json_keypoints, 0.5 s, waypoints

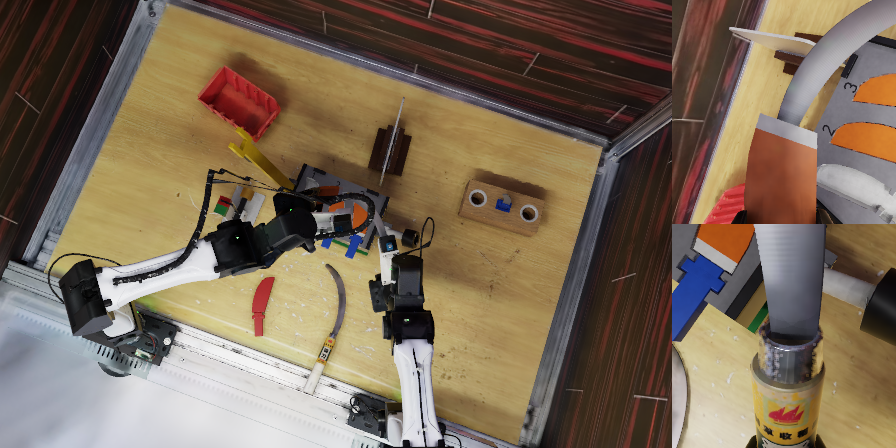R 278 -186 113, 43 26 -86, 51 -86 0, 23. L 350 -2 239, 75 -21 -63, -65 -37 -66, 31. Camera 69 -144 1469, 20 7 -98, 33 -94 0
{"right": {"points": [225.5, -217.7, 216.8, 266.8, -168.2, 113.4, 288.6, -204.8, 113.3]}, "left": {"points": [260.0, 23.1, 314.2, 333.4, -11.5, 222.2, 366.8, 7.5, 255.8]}}

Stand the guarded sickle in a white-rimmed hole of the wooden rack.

{"right": {"points": [223.8, -216.7, 216.8, 272.1, -177.2, 113.8, 282.1, -194.5, 113.8]}, "left": {"points": [261.7, 16.3, 313.5, 345.0, -11.9, 231.2, 358.1, -4.6, 244.4]}}
